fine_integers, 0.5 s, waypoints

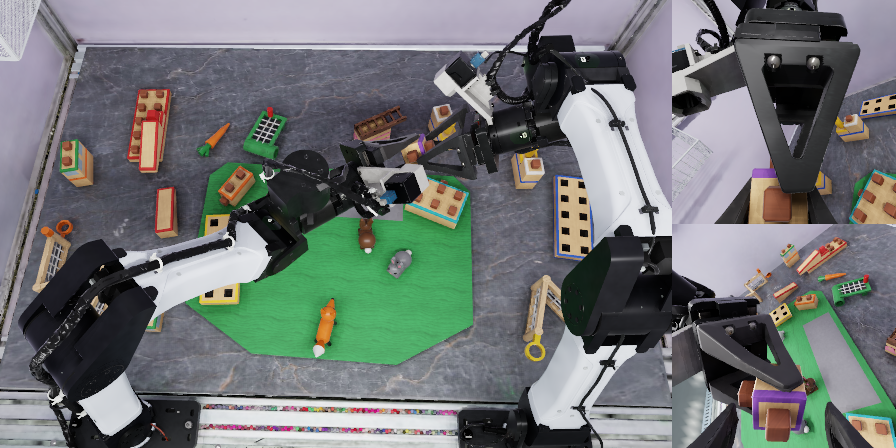R 365 -136 239, -4 89 -46, 83 -23 -52, 61. L 367 -116 236, 54 -84 -2, -62 -38 -68, 31. Camera -1 -28 863, 38 3 -93, 3 -100 -2
36488,-13560,23856,-18371,-10007,-5585,6128,36673,-11576,23596,13701,-16358,20662,3075

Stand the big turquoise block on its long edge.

34041,-24853,22883,-23196,-9171,-6179,6266,32369,-16666,14770,15966,-17149,14616,0
